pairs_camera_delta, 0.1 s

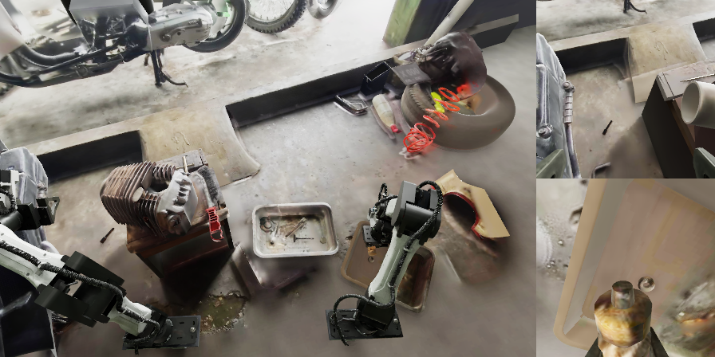R 393 252 1167, -3 59 80, 100 6 -1, 26. L -588 59 776, -4 -37 93, 100 -6 2, 94. Camera 865, 0 -56 -83

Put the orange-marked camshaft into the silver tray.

R: position x=-17 y=-7 z=+7 rotation rx=-0.7 ry=-6.9 rz=-11.2 grip=-26 | L: position x=+0 y=+0 z=+0 grip=+1
